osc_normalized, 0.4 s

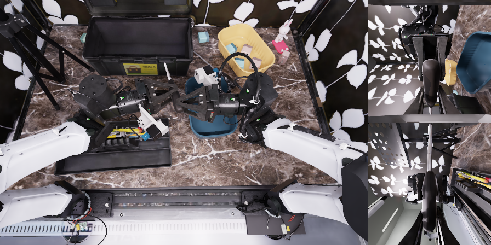R 236 -8 240, 0 100 0, 0 0 -100, 25. L 273 12 240, 28 -96 0, 0 0 -100, 26. Camera 0 0 700, 38 -3 -93, -1 -100 3

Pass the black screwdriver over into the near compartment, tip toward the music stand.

[0.000, 0.000, -0.005, -0.002, 0.012, 0.000, 0.01, -0.001, 0.006, -0.001, 0.000, 0.000, 0.000, 1.00]
